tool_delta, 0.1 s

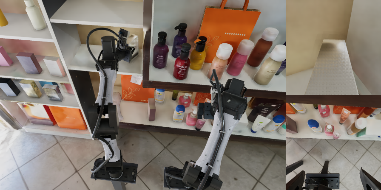R 295 643 448, 8 87 49, 99 -3 -10, 92. L -57 555 798, 51 20 84, 86 -2 -51, 30. Camera 955, 1 76 65, 100 -1 0

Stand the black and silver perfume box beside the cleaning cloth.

R500500500500500500500 L517509475500509501495
